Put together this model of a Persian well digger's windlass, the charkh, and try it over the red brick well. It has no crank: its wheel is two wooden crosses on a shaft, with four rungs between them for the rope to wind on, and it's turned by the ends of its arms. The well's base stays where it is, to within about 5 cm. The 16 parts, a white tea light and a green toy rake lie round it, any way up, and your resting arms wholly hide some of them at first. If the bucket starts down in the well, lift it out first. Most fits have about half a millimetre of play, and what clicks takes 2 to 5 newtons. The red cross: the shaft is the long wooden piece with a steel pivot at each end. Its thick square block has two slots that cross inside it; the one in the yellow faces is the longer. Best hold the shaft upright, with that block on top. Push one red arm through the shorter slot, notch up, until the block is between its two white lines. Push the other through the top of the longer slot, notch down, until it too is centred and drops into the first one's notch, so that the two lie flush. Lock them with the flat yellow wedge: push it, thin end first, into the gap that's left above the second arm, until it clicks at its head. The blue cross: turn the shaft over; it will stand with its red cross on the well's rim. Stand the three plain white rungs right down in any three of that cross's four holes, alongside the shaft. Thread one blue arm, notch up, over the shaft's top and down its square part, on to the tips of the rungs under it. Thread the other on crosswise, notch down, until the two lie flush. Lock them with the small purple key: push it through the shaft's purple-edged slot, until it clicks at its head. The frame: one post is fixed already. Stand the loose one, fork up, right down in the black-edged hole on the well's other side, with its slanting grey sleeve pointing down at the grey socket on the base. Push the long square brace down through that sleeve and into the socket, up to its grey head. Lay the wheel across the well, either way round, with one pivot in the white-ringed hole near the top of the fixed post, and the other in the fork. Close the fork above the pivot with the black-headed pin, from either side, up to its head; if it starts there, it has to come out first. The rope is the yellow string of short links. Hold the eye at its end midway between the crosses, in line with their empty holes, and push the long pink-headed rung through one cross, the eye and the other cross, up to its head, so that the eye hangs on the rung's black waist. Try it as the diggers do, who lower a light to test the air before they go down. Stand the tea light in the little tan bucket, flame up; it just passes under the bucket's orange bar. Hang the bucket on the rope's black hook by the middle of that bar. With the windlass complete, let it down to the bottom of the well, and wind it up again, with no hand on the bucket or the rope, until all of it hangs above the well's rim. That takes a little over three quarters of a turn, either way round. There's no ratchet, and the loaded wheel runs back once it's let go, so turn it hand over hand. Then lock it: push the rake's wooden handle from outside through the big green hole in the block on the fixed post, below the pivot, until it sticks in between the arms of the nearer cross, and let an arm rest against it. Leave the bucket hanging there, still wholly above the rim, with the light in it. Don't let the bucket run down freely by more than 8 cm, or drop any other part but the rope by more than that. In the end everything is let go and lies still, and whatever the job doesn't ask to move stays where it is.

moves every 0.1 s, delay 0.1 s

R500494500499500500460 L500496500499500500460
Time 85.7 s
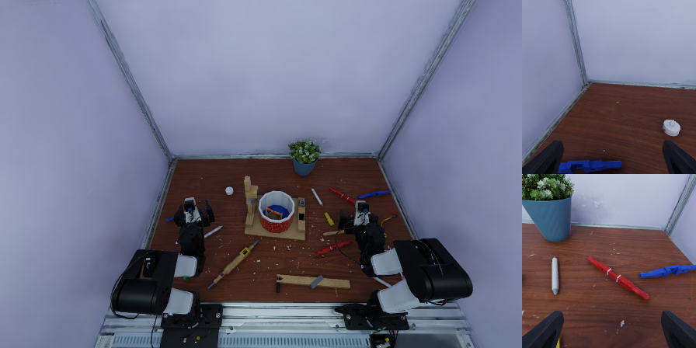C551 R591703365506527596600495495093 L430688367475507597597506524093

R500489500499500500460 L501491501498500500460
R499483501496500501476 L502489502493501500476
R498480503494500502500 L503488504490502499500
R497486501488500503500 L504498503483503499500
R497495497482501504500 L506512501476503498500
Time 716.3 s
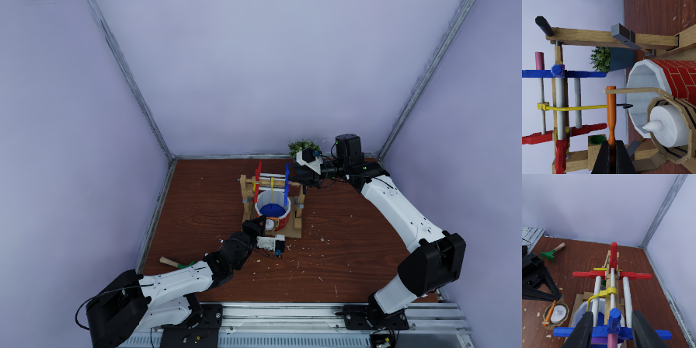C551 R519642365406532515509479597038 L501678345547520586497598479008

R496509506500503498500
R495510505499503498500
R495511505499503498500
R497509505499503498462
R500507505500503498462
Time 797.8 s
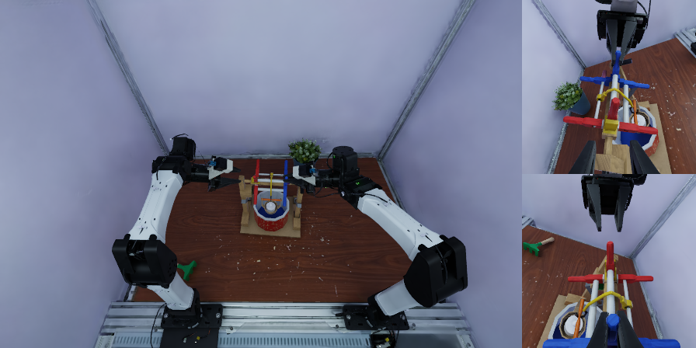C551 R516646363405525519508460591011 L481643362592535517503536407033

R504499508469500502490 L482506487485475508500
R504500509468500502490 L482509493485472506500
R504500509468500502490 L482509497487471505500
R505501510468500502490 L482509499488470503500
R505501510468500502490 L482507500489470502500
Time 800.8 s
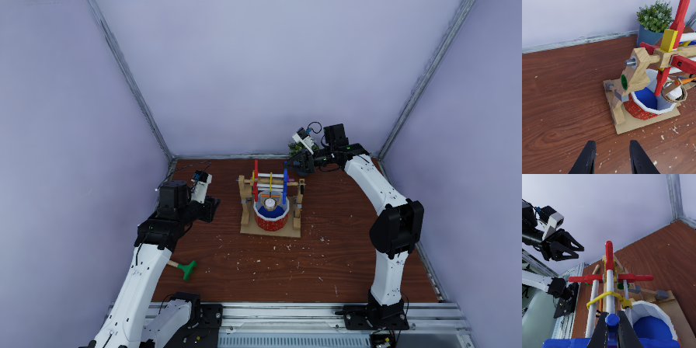C551 R517647378403524495508550586010 L459657351536559572592488463033

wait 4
L496508497497493498500
L490515494494485495500
L485520490492478493500
L481519489493474492500
L480519489493472492500
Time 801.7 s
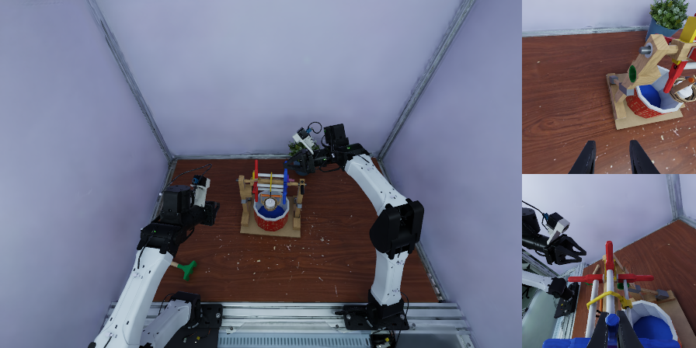C551 R517647378403523495508550586010 L458663349530563572595482476033

L478521489492471493500
L477523489492471493500
L475526487491470493500
L474529483491470494500
L474530481490469495500
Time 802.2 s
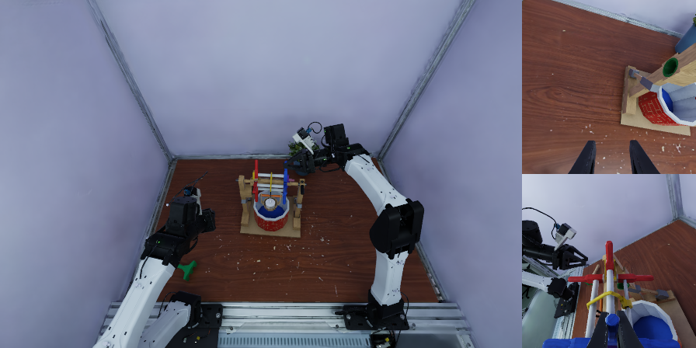C551 R517647378403523495508551586010 L452672344513568572596473509033

L474532479490469497500
L472532477490469498500
L470533474490469499500
L468532473490468500500
L468532471490468502500
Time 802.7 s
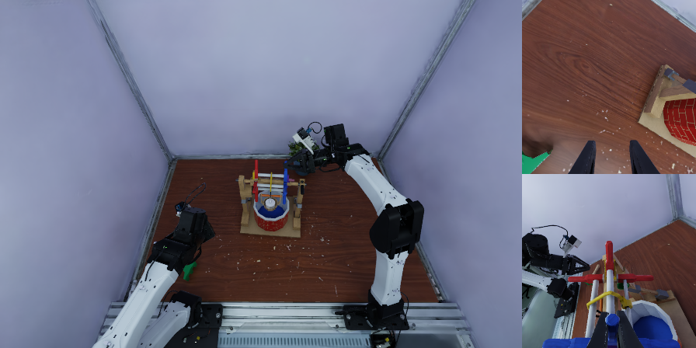C551 R517647378403524495508551586010 L445684338493576565586472543033

L468532469490469503500
L467532466489469505500
L466531464489469507500
L465529462489469509500
L466528462489471510500
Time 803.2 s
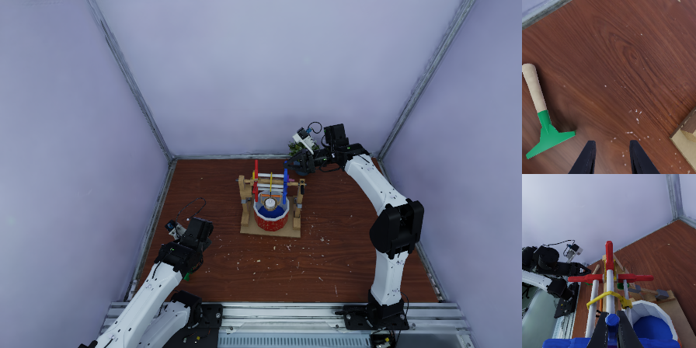C551 R517647378403523495508551586010 L436696328472582550565478572033

L471519469492477509500
L474515473493481509500
L477512476494484509500
L477513476493485509500
L479511477493487508500
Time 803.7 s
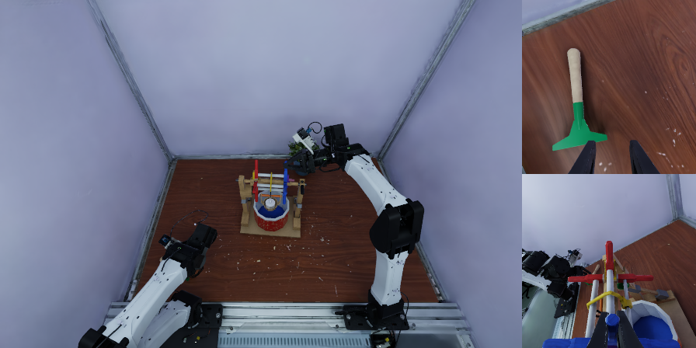C551 R517647378403523495508551586010 L429705321457583535546487588033

L481509481494490507500
L483507483495492507500
L484507485495493507500
L485506487495494506500
L486506488495495506500
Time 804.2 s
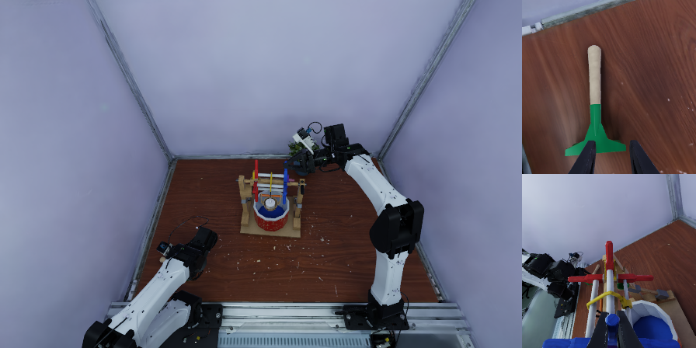C551 R517647378403523495508551586010 L426709317452583529539491592033

L486506489495495506500
L488504489495497506500
L489501490496497505500
L490499491496498505500
L490499491496498505500
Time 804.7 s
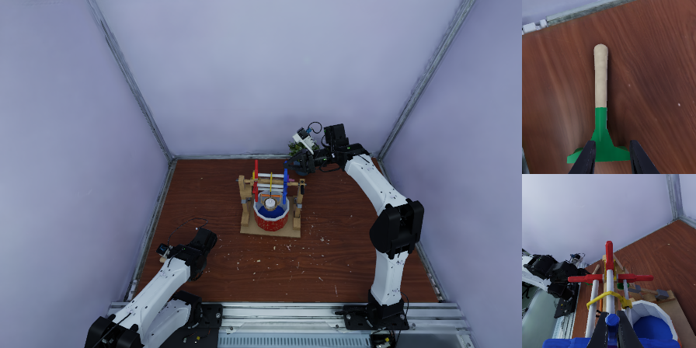C551 R517647378403524495508551586010 L425711316451583526536492593033

L490499490495498505500
L490499490495498505500
L491499491496499505500
L494499493496499504500
L496499494497500502500
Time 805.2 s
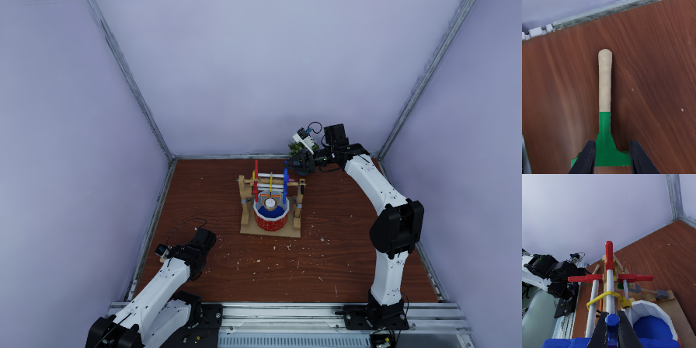C551 R517647378403524495508551586010 L423711315448582525535494594033

L498499497
hold
hold
hold
hold
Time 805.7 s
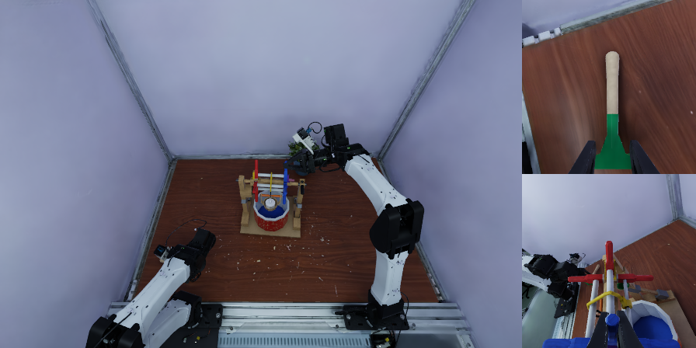C551 R517647378403524495508551586010 L422711314446581522534497594033

hold
hold
L499507505501501499500
L497512508502502498500
L497515509502502498500
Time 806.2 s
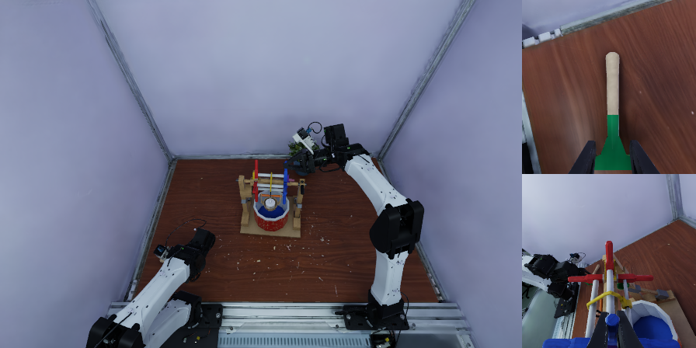C551 R517647378403524495508551586010 L421711314446581522534497594033

L498515509502503497500
L500514509502503497500
L500513508502502497500
L502510506502502497500
L503509505501502497500
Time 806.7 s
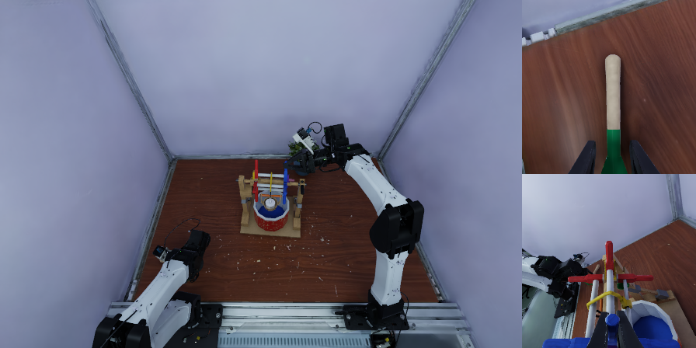C551 R517647378403524495508551586010 L418716315446581523535497594033

L502510503501501497500
L501512500500500498500
L501512499
L502509501
L502506502
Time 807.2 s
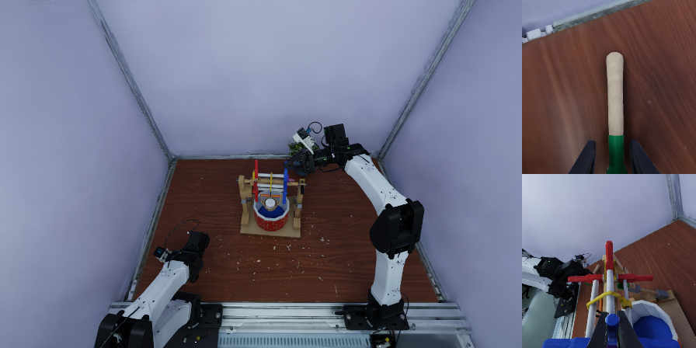C551 R517647378403524495508551586010 L418718315446581522535498594033

L503504503
L503504502
L503505501
L503505501
L503504501
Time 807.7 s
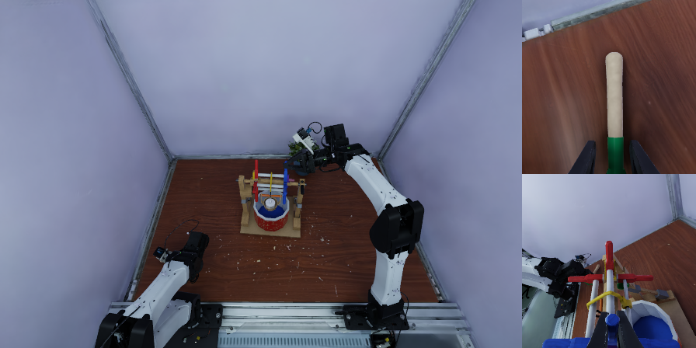C551 R517647378403524495508551586010 L418719315446581522535497594033

L503502501
L502501500
hold
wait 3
L501501500499500499467
L501501500499500499467
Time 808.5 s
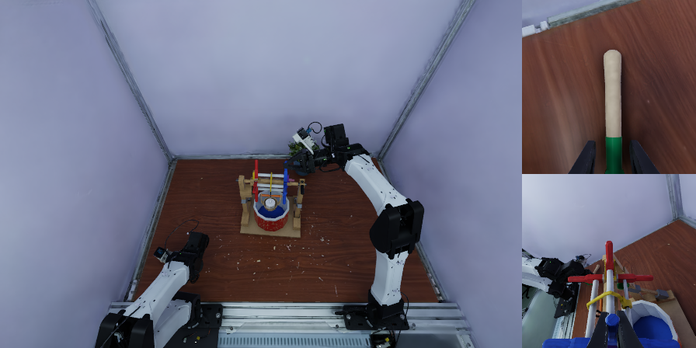C551 R517647378403524495508551586010 L418719316447581524535496594024

L502502498498500498486
L502503497498500498488
L502502497498500498488
L502502498498500498488
L501493498499500499490
L500484498
L500475496498500500490
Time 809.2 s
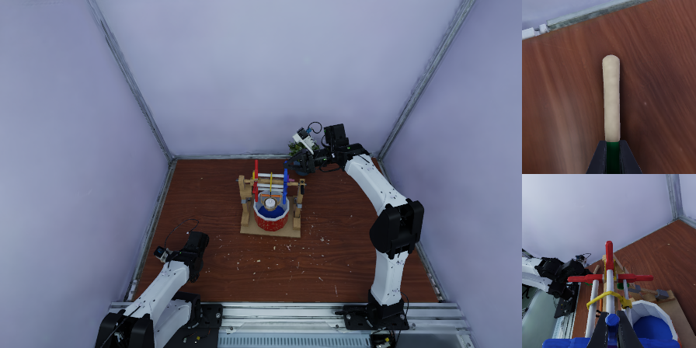C551 R517647378403524495508551586010 L418719316447582523535496594014

L498468494
L496465500501500504490
L495465504504499505490
L494475505503499505490
L493482505504499505490
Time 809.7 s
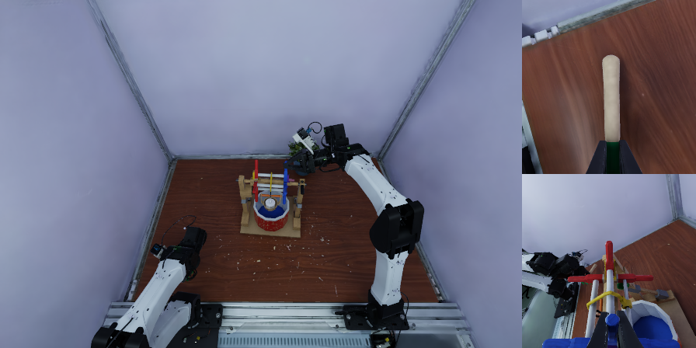C551 R517647378403524495508551586010 L420711314451585520535498594014

L493486505504499505490
L494487506505500505490
L494486507506500505490
L494486508506500505490
L493487508505499505490
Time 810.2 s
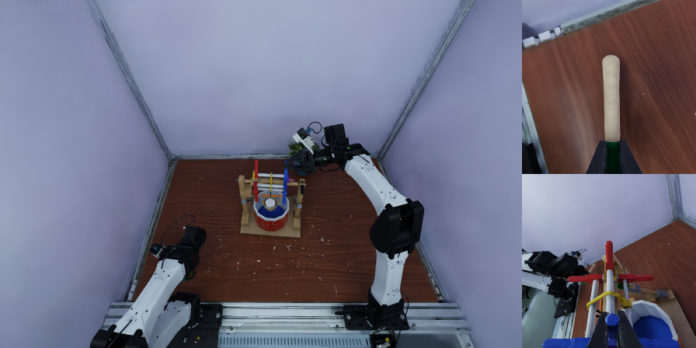C551 R517647378403524495508551586010 L420710314451585520535498594014

L494491506503499505490
L495495503502499504490
L497497501
L498499501
hold
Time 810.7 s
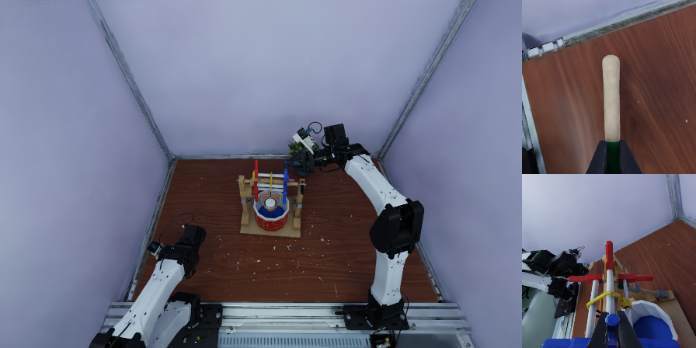C551 R517647378403524495508551586010 L418707315447582522535497594014

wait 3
L500493504501503502490
L499486508502507504490
L499483516503512508490
L499483523504517511490
L499487528504521514490
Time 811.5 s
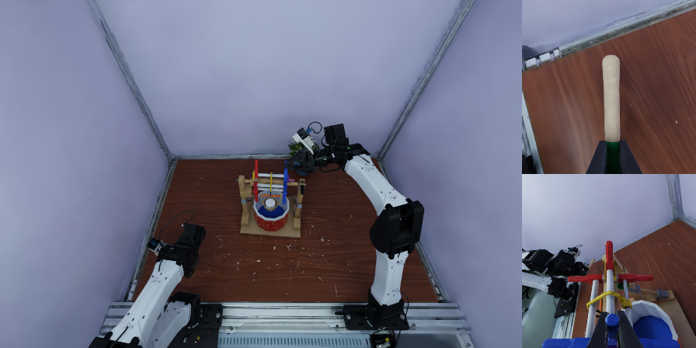C551 R517647378403524495508551586010 L417704318445579527540496591014

L500489532505523516490
L501493533504524517490
L502496533503524518490
L504495534504524518490
L505494535505524518490
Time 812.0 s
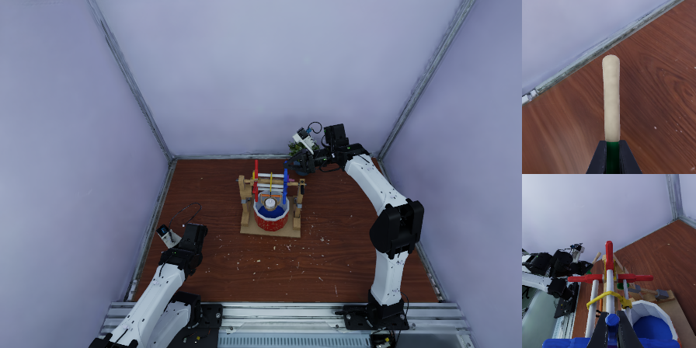C551 R517647378403524495508551586010 L418701328442567546564502577014

L507492536506525518490
L508490536506525519490
L510488536506525519490
L511486536507525518490
L512485535507525518490
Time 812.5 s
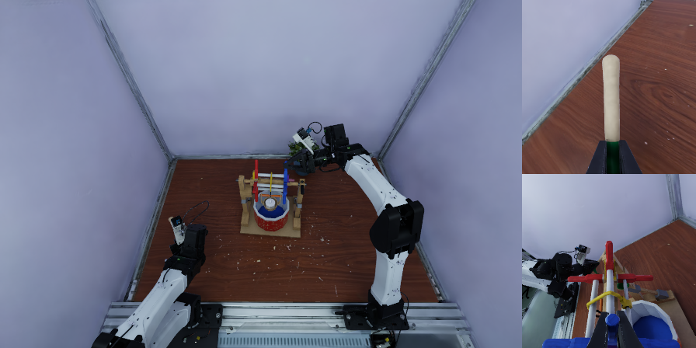C551 R517647378403524495508551586010 L419701339444553564581518556014

L514485534507526517490
L515483533507526517490
L516480532508527517490
L518477531509527517490
L520475530509528518490
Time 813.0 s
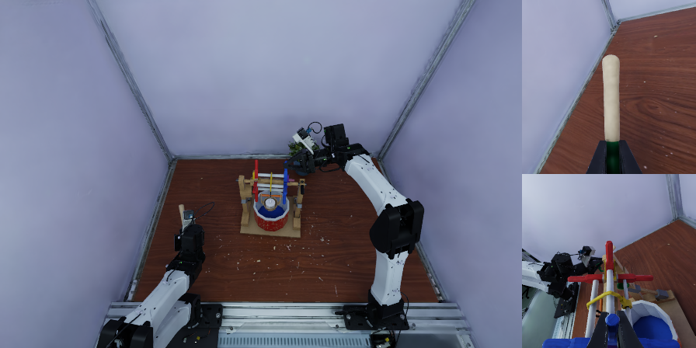C551 R517647378403524495508551586010 L422699348453542578587536533014

L521474529510528518490
L522473528510528518490
L523472526511528519490
L524470525512529519490
L525470523512529519490
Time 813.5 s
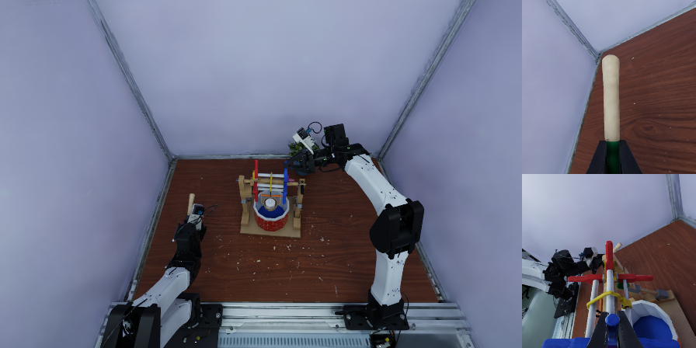C551 R517647378403524495508551586010 L426694356469531590584554510014

L526469521513528519490
L528468520513529520490
L528466520514529520490
L527464520515529520490
L527461520517529520490
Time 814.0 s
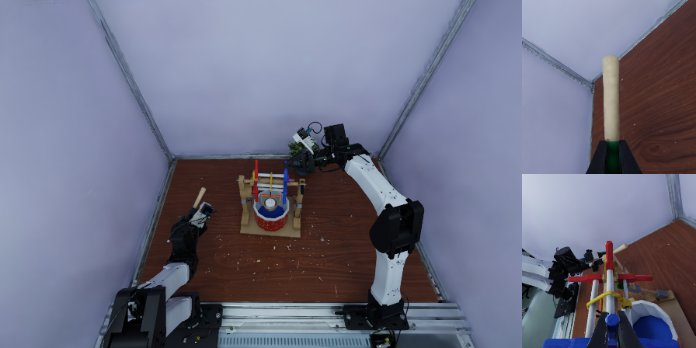C551 R517647378403524495508551586010 L431691363489523597570570491014

L528461518517529520490
L528463516517529520490
L528465515517530520490
L527468513517530519490
L527471510517530519490
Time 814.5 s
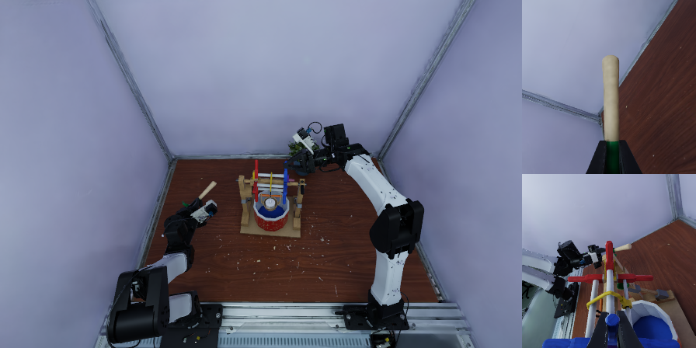C551 R517647378403524495508551586010 L436685370512515598550584481013

L527473508517531519490
L526476506517531519490
L524478504517531518490
L523482501517532517490
L523484499517532516490
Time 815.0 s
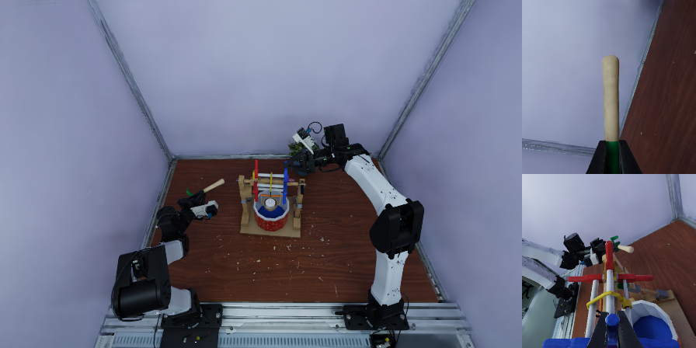C551 R517647378403524495508551586010 L440681375538509592527594480013

L521487497516532515490
L521489495515532514490
L520492492515532512490
L521496490513531511490
L521499488509525508490
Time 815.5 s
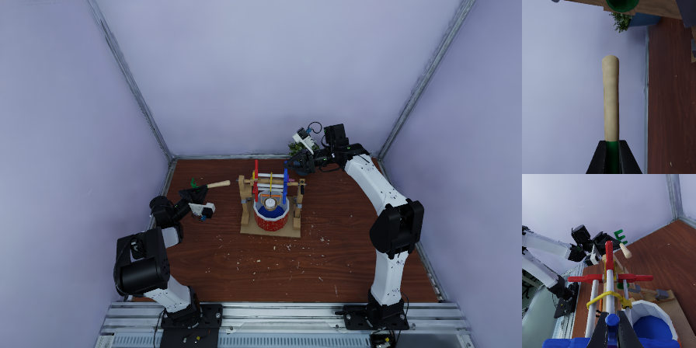C551 R517647378403524495508551586010 L444678378563504577507599490013

L520499488507520505490
L518500488505516503490
L516501491503513501490
L513500492502510501490
L511499493502509500490
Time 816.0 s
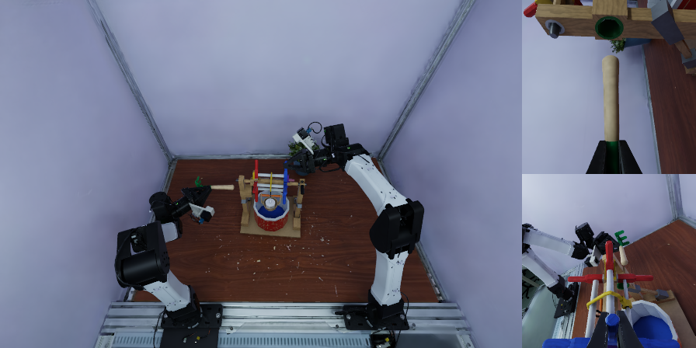C551 R517647378403524495508551586010 L448678377574503567500600495013

L509499493502508500490
L508499493501507500490
L508499493502507500490
L508499493502507500490
L507499494501506500490
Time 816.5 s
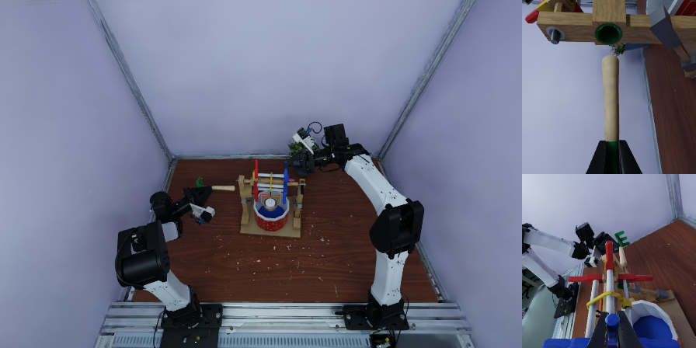C551 R517647378403524495508551586010 L449678377576503565500600496013

L505499496501504500490
L503498498
hold
hold
hold
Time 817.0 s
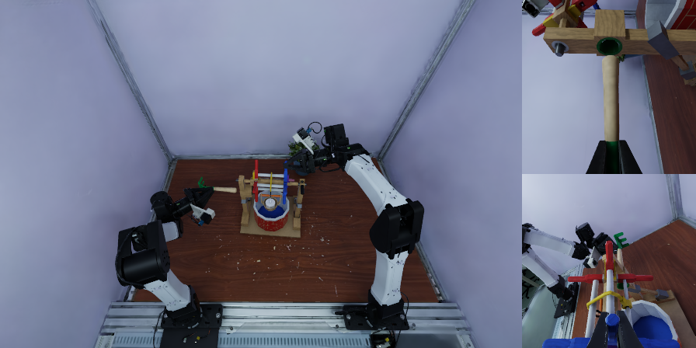C551 R517647378403524495508551586010 L450677375579502562500600497013

hold
L502500500500498501490
L505499500501497501490
L505499499501497501490
L504499499500497501490
L504500498500497501490
L506500496
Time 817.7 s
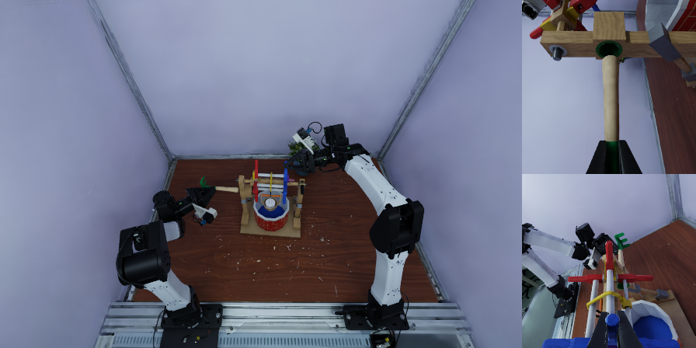C551 R517647378403524495508551586010 L452677376579502562499600498013

L507500495
L504500495
L501499496
L499499497
L499500496
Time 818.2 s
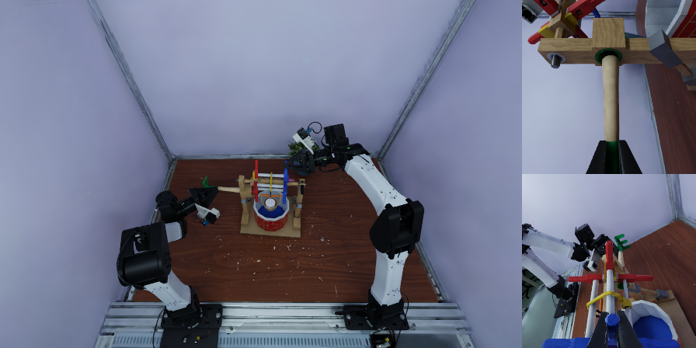C551 R517647378403524495508551586010 L455677376579503562498600498013

L499500496
L500500496
L500499497
hold
hold
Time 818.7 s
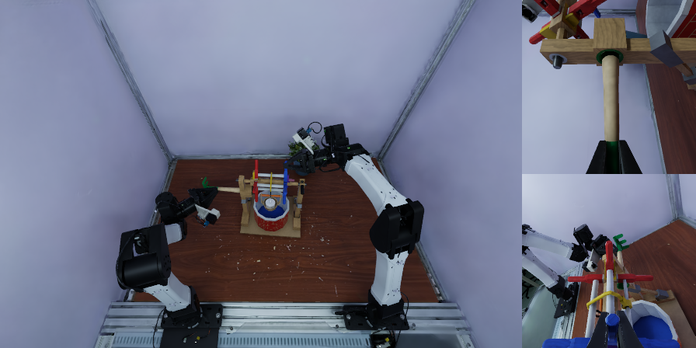C551 R517647378403524495508551586010 L454677375578503563498600498013

L500502500
hold
hold
hold
hold
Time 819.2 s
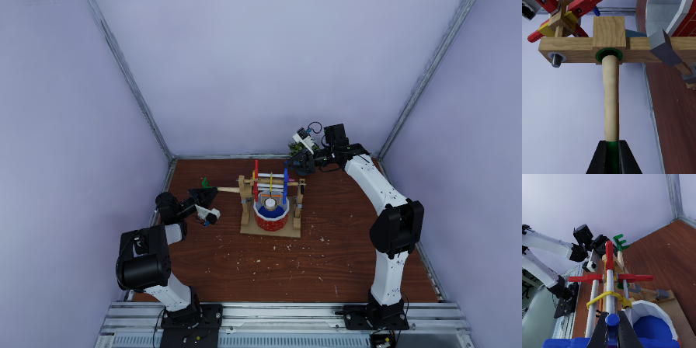C551 R517647378403524495508551586010 L454677375577503564498600497013

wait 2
L501500500
L502500500
L503500499
L504500499
L504500499
L504499500500498500490
L504499501
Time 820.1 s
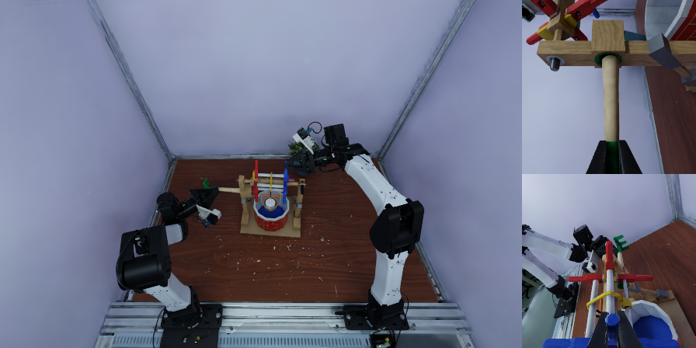C551 R517647378403524495508551586010 L455677375577503564498600497013

L507499500
L511500500
L515500499
L517500500
L518500500
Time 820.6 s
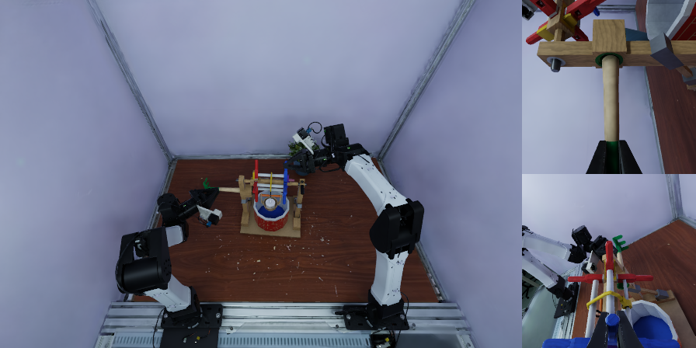C551 R517647378403524495508551586010 L456677374575503566498600498013

L520501499
L514501499
L507501499500500499490
L505501499
L503501500
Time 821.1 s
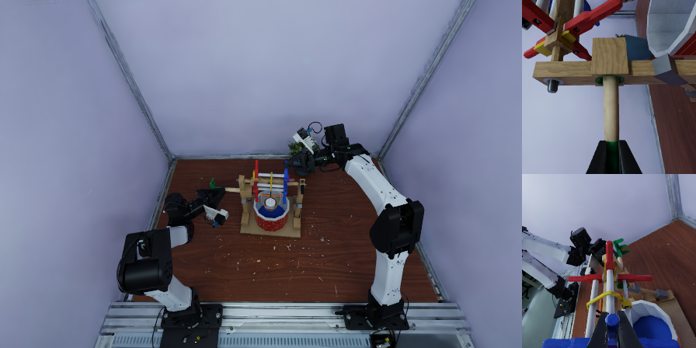C551 R517647378403524496508551586010 L462677374577503564497600498013

hold
hold
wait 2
L505500500
L508500501500499500490
L512500501
